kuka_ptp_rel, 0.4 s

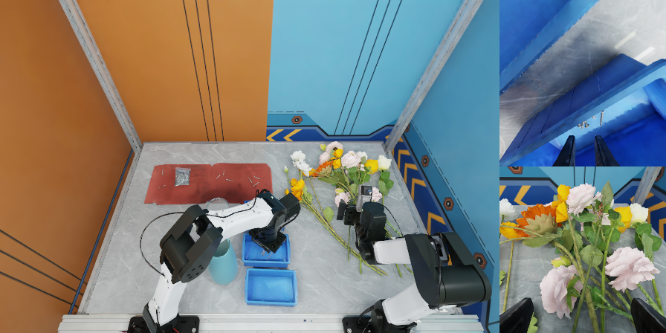R joints 3 90 20 45 11 2, 380 -314 84, 90 -14 -41, -13 -99 6, 94. L joints -52 117 87 -60 0 -12, 236 8 47, -1 1 -100, -63 -78 0, 19. Camera -121 55 900, 63 1 -77, 0 -100 -1

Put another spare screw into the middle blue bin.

L: PTP_REL {A1 0.46, A2 -2.19, A3 7.49, A4 -7.13, A5 -1.44, A6 -1.25}
L: GRIP(20.2)
